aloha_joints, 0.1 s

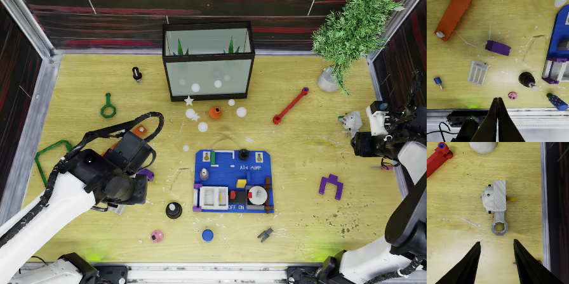R joints -28 100 61 -24 -15 -27, 371 -452 62, 49 2 -87, 4 -100 0, 54. L joints -34 75 58 -67 -4 -31, 198 188 125, 13 1 -99, -4 -100 -1, 0. Camera 4 -5 857, 42 -1 -91, 0 -100 1
[-0.600, 1.308, 1.009, -1.165, -0.076, -0.540, 0.00, -0.491, 1.752, 1.060, -0.410, -0.264, -0.463, 0.60]

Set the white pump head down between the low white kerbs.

[-0.599, 1.302, 1.035, -1.149, -0.094, -0.580, 0.00, -0.498, 1.766, 1.074, -0.392, -0.277, -0.468, 0.61]
